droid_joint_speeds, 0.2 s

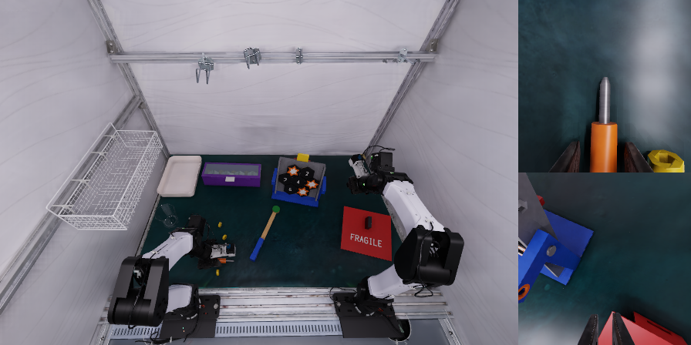R joints -8 88 75 -42 -13 -16, 401 -325 192, 58 15 -80, 18 -98 -5, 13. L joints -4 74 27 -42 25 84, 161 224 16, 0 -43 -90, -100 -3 1, 33. Camera -133 64 887, 66 -1 -75, -2 -100 0

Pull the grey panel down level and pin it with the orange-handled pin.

[0.13, 0.29, 0.43, 0.00, -0.20, -0.18, 0.90, 0.00, 0.01, 0.00, 0.00, 0.00, 0.00, 0.65]
